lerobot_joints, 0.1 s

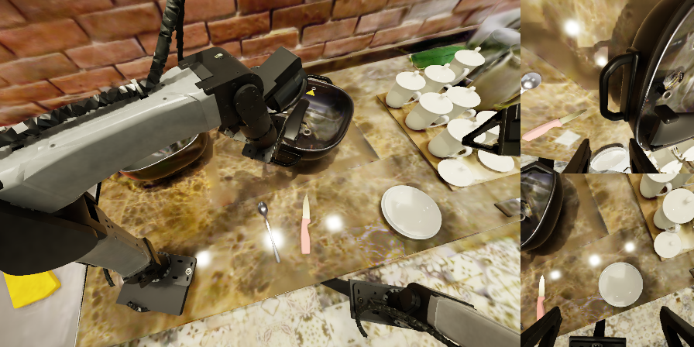R joints -12 77 97 -84 -7 -12, 276 -348 311, 45 3 -89, 3 -100 -1, 93. L joints -44 106 100 -66 -3 -117, 304 26 191, 26 -18 -95, 92 -26 30, 36. Camera 57 -1 567, 43 11 -90, 14 -99 -6
{"right_j1.pos": -12.1, "right_j2.pos": 77.3, "right_j3.pos": 97.1, "right_j4.pos": -83.6, "right_j5.pos": -6.8, "right_j6.pos": -11.7, "right_grip.pos": 100, "left_j1.pos": -44.1, "left_j2.pos": 105.5, "left_j3.pos": 100.1, "left_j4.pos": -66.4, "left_j5.pos": -2.6, "left_j6.pos": -116.7, "left_grip.pos": 39}

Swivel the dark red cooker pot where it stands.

{"right_j1.pos": -12.1, "right_j2.pos": 77.3, "right_j3.pos": 97.1, "right_j4.pos": -83.6, "right_j5.pos": -6.8, "right_j6.pos": -11.7, "right_grip.pos": 100, "left_j1.pos": -44.4, "left_j2.pos": 106.2, "left_j3.pos": 100.5, "left_j4.pos": -67.5, "left_j5.pos": -2.7, "left_j6.pos": -117.2, "left_grip.pos": 39}
